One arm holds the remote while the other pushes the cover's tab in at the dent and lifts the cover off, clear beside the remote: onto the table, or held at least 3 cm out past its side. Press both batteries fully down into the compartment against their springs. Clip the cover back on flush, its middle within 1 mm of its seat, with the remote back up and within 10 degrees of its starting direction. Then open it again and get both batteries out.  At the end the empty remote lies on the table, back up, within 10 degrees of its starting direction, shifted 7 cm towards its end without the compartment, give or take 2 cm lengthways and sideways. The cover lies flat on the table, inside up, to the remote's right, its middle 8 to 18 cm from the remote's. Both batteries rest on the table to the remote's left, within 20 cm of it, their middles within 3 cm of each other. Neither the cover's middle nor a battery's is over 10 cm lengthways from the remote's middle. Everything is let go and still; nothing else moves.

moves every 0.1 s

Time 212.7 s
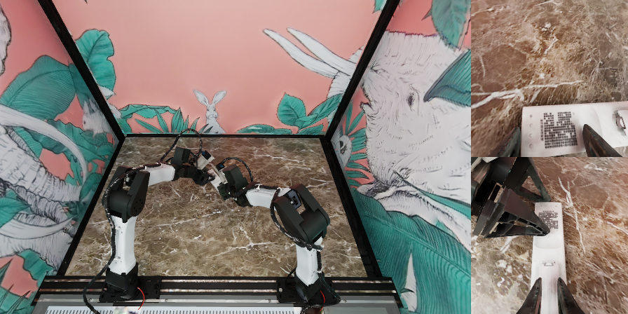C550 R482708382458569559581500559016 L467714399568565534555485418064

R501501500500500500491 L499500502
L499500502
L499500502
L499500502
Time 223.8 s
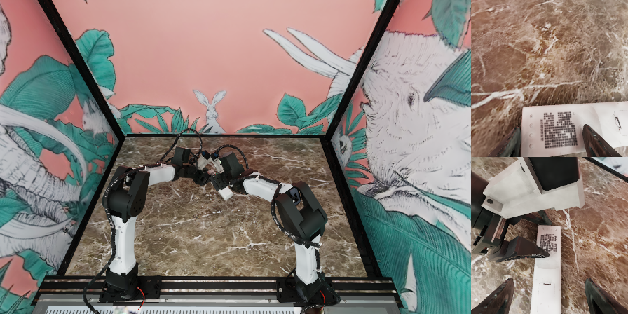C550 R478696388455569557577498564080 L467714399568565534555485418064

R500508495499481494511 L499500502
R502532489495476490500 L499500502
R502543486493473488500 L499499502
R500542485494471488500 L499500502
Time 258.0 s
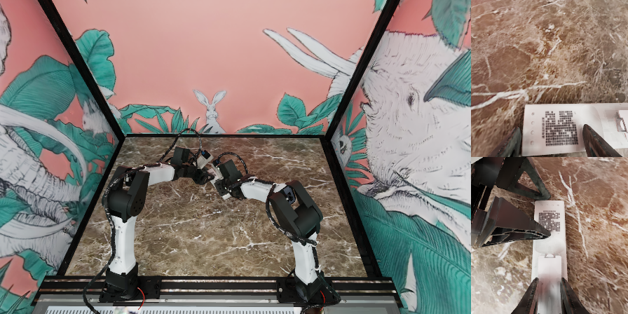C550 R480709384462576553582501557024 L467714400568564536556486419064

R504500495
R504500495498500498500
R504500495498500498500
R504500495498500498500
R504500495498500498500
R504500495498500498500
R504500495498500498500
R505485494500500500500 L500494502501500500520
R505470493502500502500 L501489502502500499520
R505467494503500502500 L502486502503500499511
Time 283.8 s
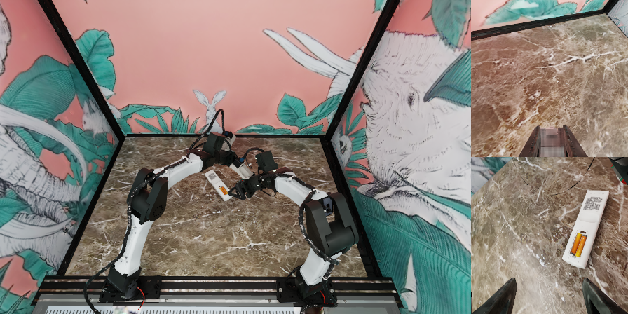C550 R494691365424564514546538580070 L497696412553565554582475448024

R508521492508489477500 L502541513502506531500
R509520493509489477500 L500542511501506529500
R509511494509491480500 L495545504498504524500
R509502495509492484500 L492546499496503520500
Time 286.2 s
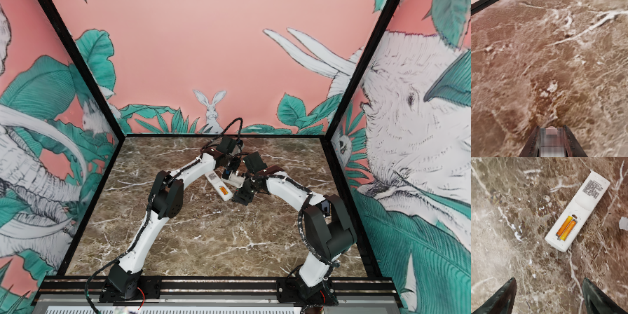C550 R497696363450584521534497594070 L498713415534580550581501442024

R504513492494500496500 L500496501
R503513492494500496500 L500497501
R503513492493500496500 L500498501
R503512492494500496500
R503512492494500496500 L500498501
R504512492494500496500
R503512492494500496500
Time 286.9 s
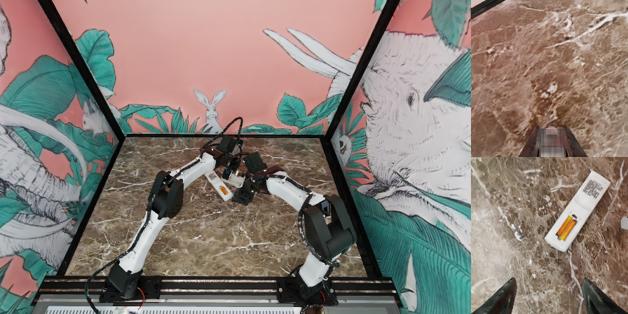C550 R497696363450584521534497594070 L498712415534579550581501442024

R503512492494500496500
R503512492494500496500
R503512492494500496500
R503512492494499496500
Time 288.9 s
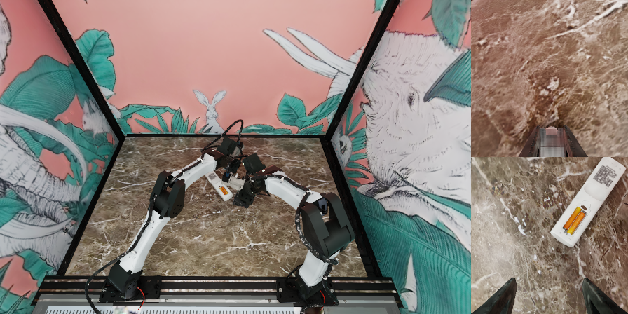C550 R498700361453587516534501594070 L497717414533581548581502442024

L500511498
L500505499
L500505499
L500505499
L500505499
L500505499
L500505499
L499505498
L499505498
L499505498
L499506498
L499506498
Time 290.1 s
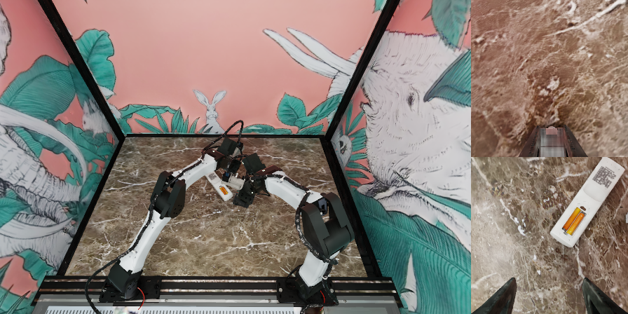C550 R498699361453587516534501594070 L497717415532582548581502442024

L499505498499500500519
L499505498499500500519
L499506498499500500512
L499506498
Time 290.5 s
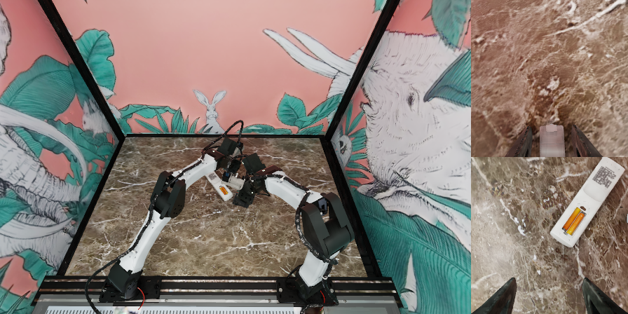C550 R498699361453587516534501594070 L497717415532582548581502442042

L499505498
L499505498
L501483500502500499500
L502461503504500497500
L502459503504500497500
L502459503504500497500
L500482499501500499500
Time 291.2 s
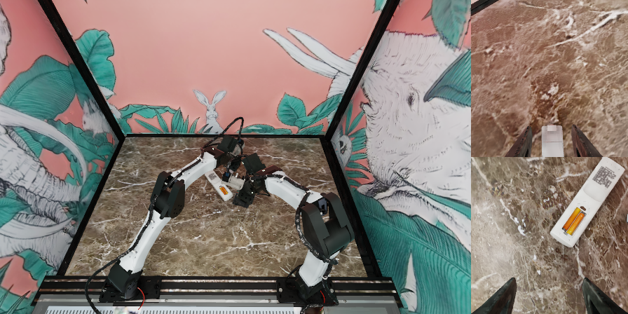C550 R498699361453587516534501594070 L498713415533581549581502442042

L498502496498500501500
L498503496
L499501497
L499501498
L499501498
L499501497
L499501498
L499501498
L499501498
L499501498
L499501498
L499501498
L499501498
L499501498
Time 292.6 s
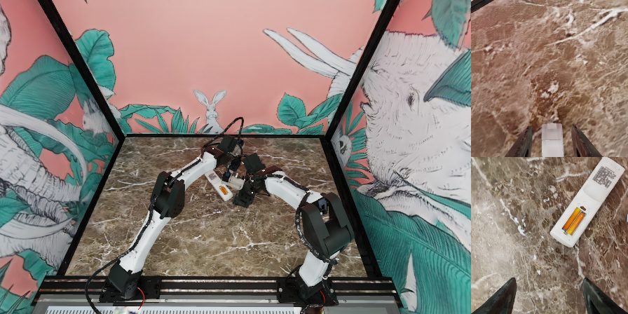C550 R498699361453587516534501594070 L498713415533581548581502442042

R498499503502493500500 L499486499501500499540
R496498505504487500500 L499470499503500498540
R496498505504487501500 L499468499503501497523
R496501501503484501500 L500453501505501496500
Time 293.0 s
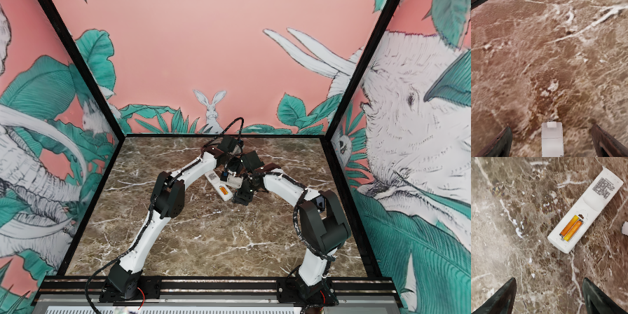C550 R496699363452586516525496597070 L497713415532582548581502442083

R497503498502481501500 L500437502508501494500
R498503498501484501500 L501435503508501494500
R497504497501481501500 L490439497508503492500
R497505496502479501500 L479449489506506491500
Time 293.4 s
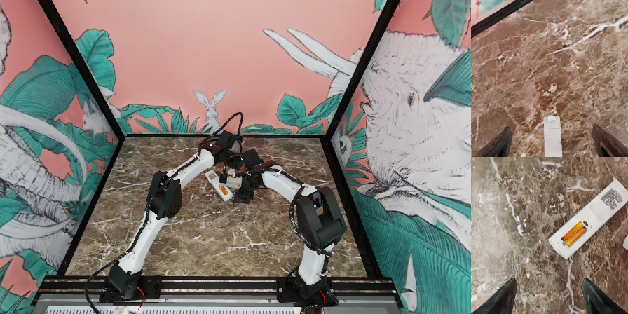C550 R495699364450586510509493599070 L496705413534580549580502441084

R497505497502478501500 L469459481506510490500
R497505496502478501500 L465460486509511487500
R498504495501481501500 L471460493511511485500
R495504498501481501500 L474464493512512484500
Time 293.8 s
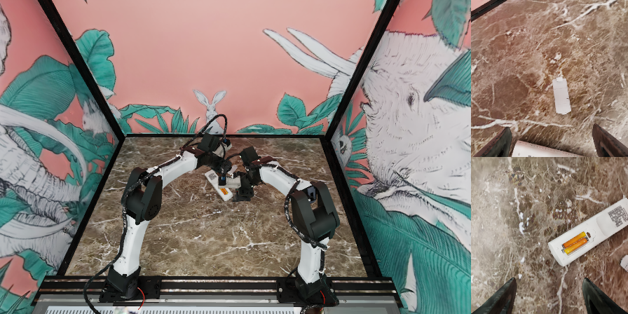C550 R494701365449586504489489599070 L482702405542578545576496435084

R493504501500481501500 L477469491513514484500
R493504503500483501500 L479474488512514485500
R492504504500483501500 L478476488512515485500
R491504504499482501500 L477477488512516485500
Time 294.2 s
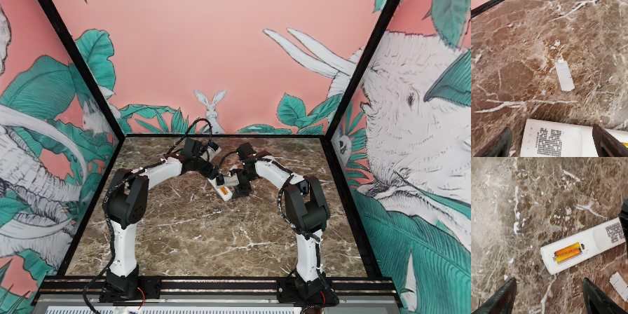C550 R490701369449586499473485595070 L472703400554572543569491428084

R490503505499483501500 L477479486512515485500
R488505506499480501500 L488476492511512488500
R487506506499478500500 L500474497510509491500
R489507504498480500500 L507482500508507493500
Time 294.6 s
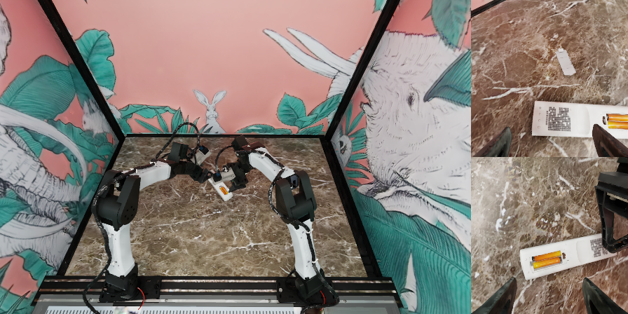C550 R486702377449586495457480588070 L465704398562567541563489423084

R493508498497484500500 L508492498504506495500
R497507490495487499500 L506501497501504496500
R497505489495490500500 L505507496499503497500
R496504490495491500500 L504511496498503498500
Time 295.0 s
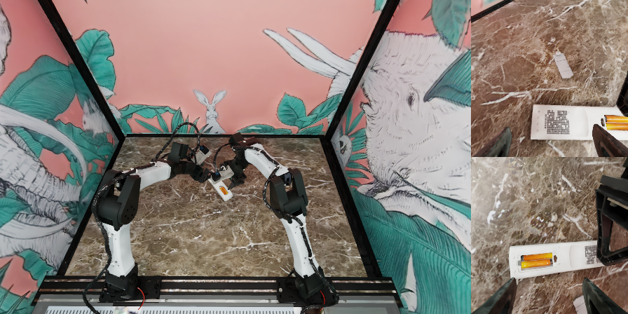C550 R484703380451587490447479582070 L466704398563566541562489422084

R497508489494493500500 L504510496499503498500
R498511489493495499500 L504506496499503497500
R499514487492496499500 L504501497500503497500
R499512488492497499500 L504499497501503497500
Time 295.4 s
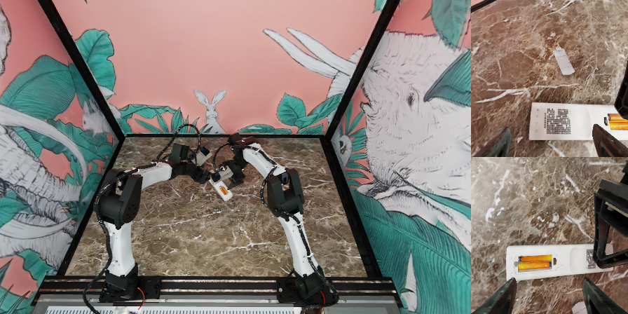C550 R484705380452587488444480580070 L466706398563567539561488422084

R500511486492498499500 L504499497501503497500
R501509485492498499500 L504500497501502497500
R501507485493498500500 L504499497501502497500
R500507486493498500500 L504500497500502497500
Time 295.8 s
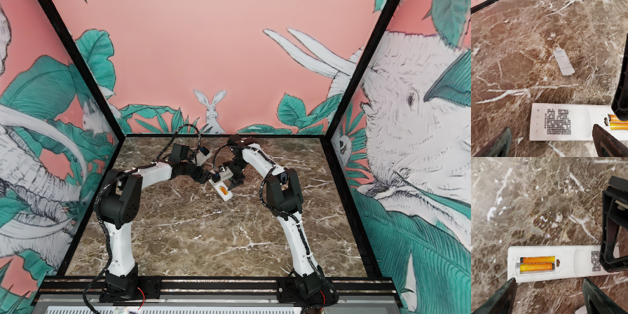C550 R484706380453587486443482580070 L466706398563567540561489422084

R500507487494499500500 L504500497500502497500
R500506486493499500500 L504500497500502497500
R500507487493499500500 L504500497500502497500
R500506487494499500500 L504500497500502497500
R500506487494499500500 L504500496500502497500
R500507487494499500500 L503500496500502497500
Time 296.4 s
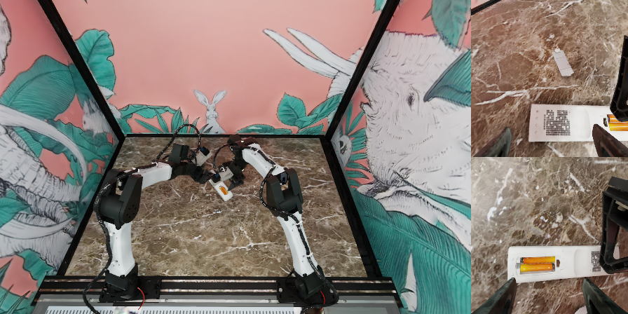C550 R484706380453587486443482580070 L466706398564566539561488421084

R500506487493499500500 L502500497
R500507486493499500500 L502499498
R500507486493499500500 L502499499
R500506487494499500500
R500506487494499500500
R500506487494499500500
R500506487493499500500
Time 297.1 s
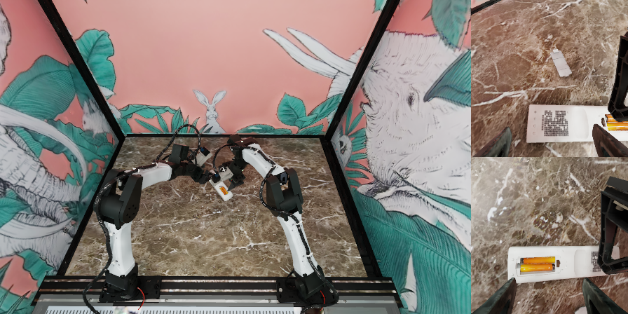C550 R484706379453587486442482580070 L466706397565565539560488421084

R500507487493499500500
R500506488494499500500
R501506489495499500500
R501506490495499500500
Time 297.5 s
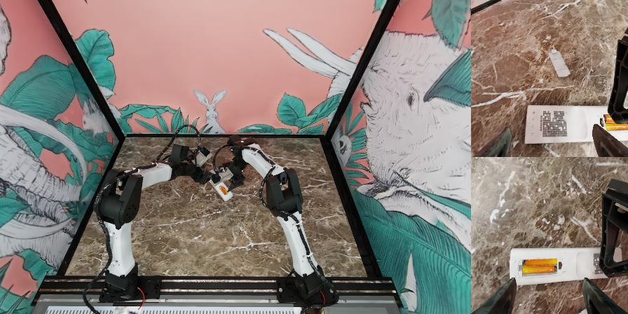C550 R484707379453587484442483580070 L467706397566565539559487420084

R501506490495499500500
R500504492496500500500
R500504492496500500500
R500504492496500500500
R500504492496499500500
R500504492496499500500
R500503493496500500500
R500503493496500500500
R501503493496500500500
R501503493497500500500
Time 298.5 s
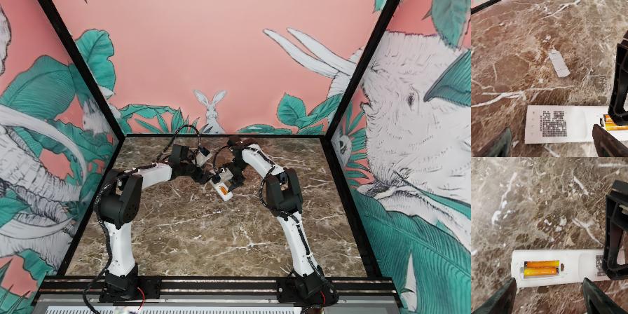C550 R484707378452586483442484580070 L467706397566565539559487420084

R501503493497500499500
R501503494497500499500
R500500496
R500500496
R500500496
R500500496
R500500496
R501500497
R501500497
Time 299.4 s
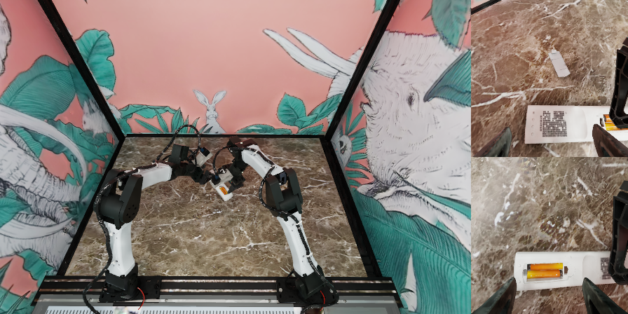C550 R484708377453586482442485580070 L467706397566565539559487420084

R501500497
R500500498
hold
R502504496498500500500 L503494504503501498500
R503509495497500499500 L507488507507502496500
R504513493496500499500 L506494507505502496500
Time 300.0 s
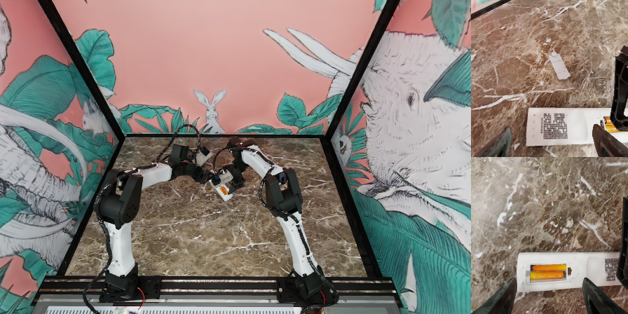C550 R484709376454586481442487580070 L467705398567563540559488420084

R505514493496500499500 L505502504502502497500
R504512495497500499500 L503510501499501499500
R502508498 L502515499498501500500
R501504500 L501515499497501500500
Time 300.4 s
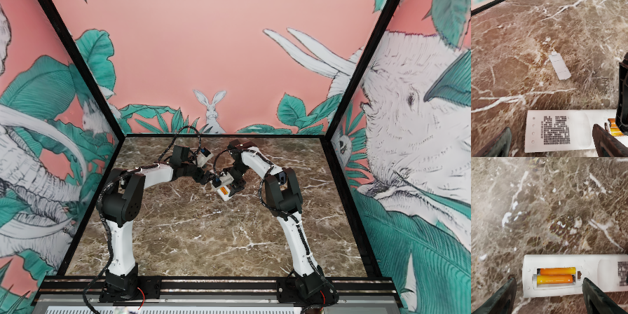C550 R485711374455587478441489580070 L468708398568563539558487420084

R501504500 L501515499
R501504500 L501510500498501500500
R501504500 L501508500
R501504500 L501506500499500500500
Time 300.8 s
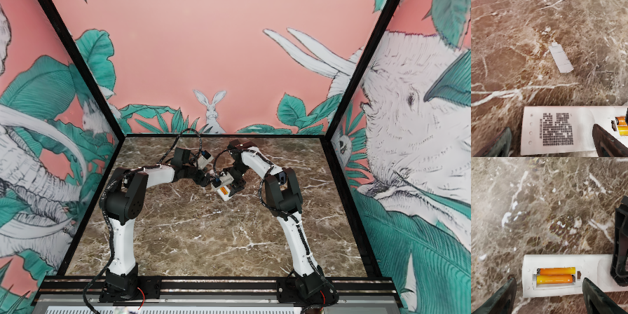C550 R485711374455587479441489580070 L468712398567564537558485420084

R501504500 L502507499499500500500
R501504500 L502505500
R501504500 L500507499498500500500
R501503500 L499507498498500501500
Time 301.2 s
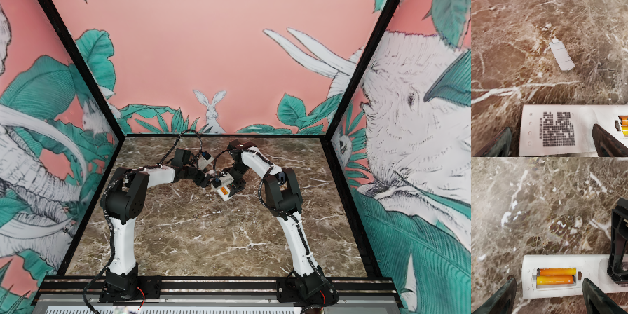C550 R485712374455587478441490580070 L468714397567565536558484420084

R501502500 L498509497497500501500
L498507497
L499506497
L500505497
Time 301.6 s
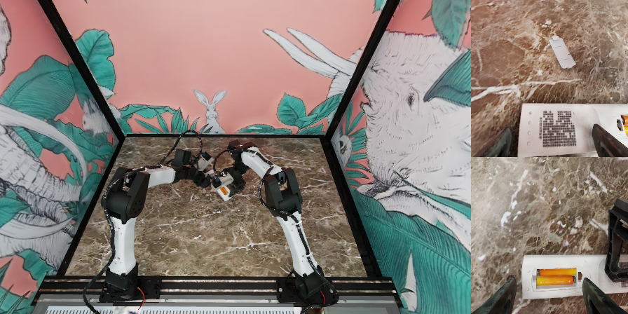C550 R485712374455586478441490580070 L468715397567565536558484420084

L500504497
L499505497
L499505497
L499505497
L499504497
L499504497
L499504497
L499504497
L499504497
L499504497
L499504497
L500504497498500501495
L500504497498500501495
L499504498498500501495
L498504499499500502495
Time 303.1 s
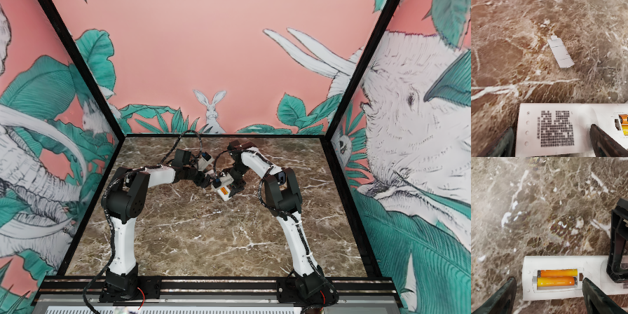C550 R485712374455586478441490580070 L468715397568565535558482420078

L498504499499499502495
L498504500499499502495
L497504500499499502495
L497504500500499502495
